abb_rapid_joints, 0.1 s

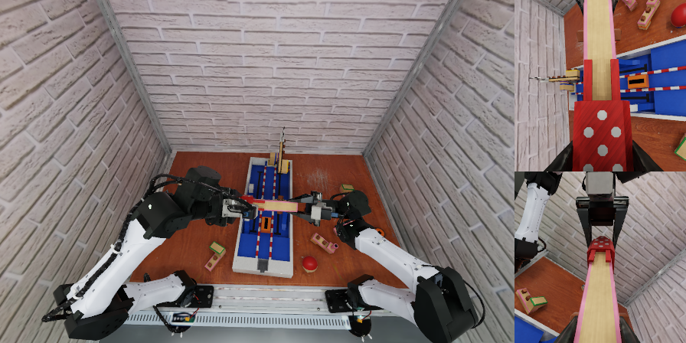R joints 19 66 34 46 -66 -26, 204 -50 323, -2 99 11, 78 -5 63, 31. L joints -43 62 86 -66 4 62, 197 109 348, 48 -55 -68, -78 8 -62, 46. Camera -118 50 890, 63 1 -78, 2 -100 1
T_ROB_R: MoveAbsJ [19.5,65.9,34.1,46.4,-66.5,-26.2], vmax, fine, tool0;
T_ROB_R: g_MoveTo 31.3;
T_ROB_L: MoveAbsJ [-42.8,62.0,85.9,-66.0,4.3,62.2], vmax, fine, tool0;
T_ROB_L: g_MoveTo 45.9;

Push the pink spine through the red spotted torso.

T_ROB_R: MoveAbsJ [22.0,67.6,34.8,45.5,-65.0,-26.7], vmax, fine, tool0;
T_ROB_R: g_MoveTo 28.0;
T_ROB_L: MoveAbsJ [-45.3,63.9,86.4,-61.4,8.3,60.9], vmax, fine, tool0;
T_ROB_L: g_MoveTo 0.1;
